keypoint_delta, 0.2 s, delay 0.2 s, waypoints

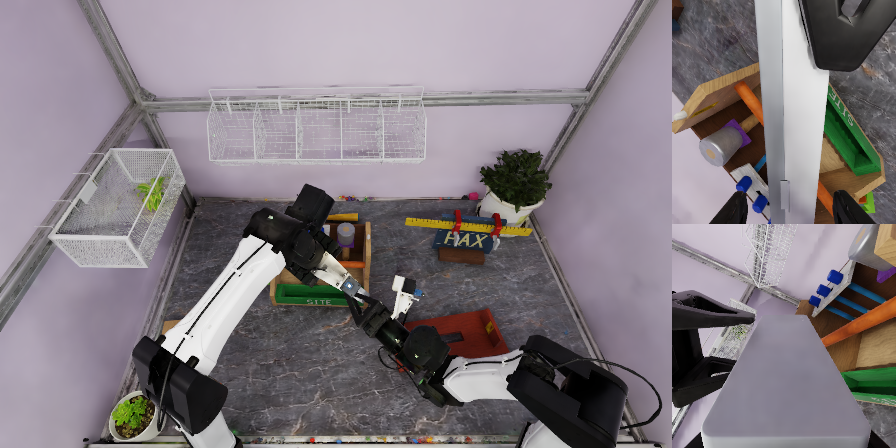R 28 685 353, -69 -8 72, 24 91 33, 67. L -39 635 408, 24 91 33, -62 40 -67, 49. Camera 872, -1 77 64, 100 2 0

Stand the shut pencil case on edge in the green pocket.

R502500501501516503493484493 L501516504499502497505498503
